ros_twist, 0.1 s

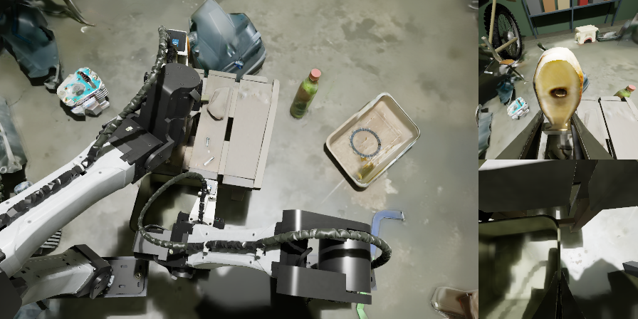R 128 31 253, 50 -10 -86, -24 -97 -3, 3. L 387 80 477, 92 0 -39, -5 -99 -12, 39. Camera 4 1 1020, 33 -7 -94, -2 -100 7

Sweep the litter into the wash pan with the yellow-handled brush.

right_twist: {linear: {x: 0.000, y: 0.000, z: 0.000}, angular: {x: -0.01, y: 0.00, z: 0.02}}
right_gripper: {position: 0.000}
left_twist: {linear: {x: -0.004, y: -0.003, z: 0.001}, angular: {x: 0.00, y: 0.00, z: 0.00}}
left_gripper: {position: 0.000}
